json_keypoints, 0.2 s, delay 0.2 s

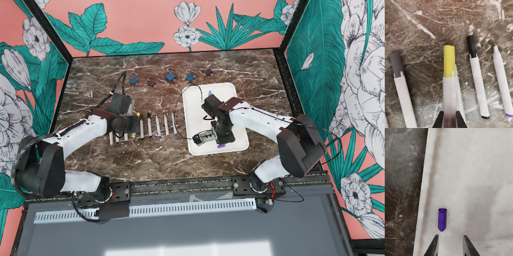R 183 -168 57, 4 3 -100, 97 25 4, 25. L 271 190 56, 38 -15 -91, -6 -99 14, 11. Camera -193 -45 888, 47 -1 -88, -6 -100 -2
{"right": {"points": [178.2, -171.0, 176.9, 161.0, -173.4, 56.0, 204.8, -162.2, 58.1]}, "left": {"points": [224.8, 208.4, 165.4, 269.7, 174.7, 58.2, 271.7, 205.5, 53.9]}}

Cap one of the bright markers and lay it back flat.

{"right": {"points": [175.9, -175.5, 170.0, 153.0, -181.6, 50.1, 198.0, -171.3, 49.8]}, "left": {"points": [218.8, 200.3, 131.5, 282.2, 201.5, 29.2, 278.9, 221.2, 29.3]}}
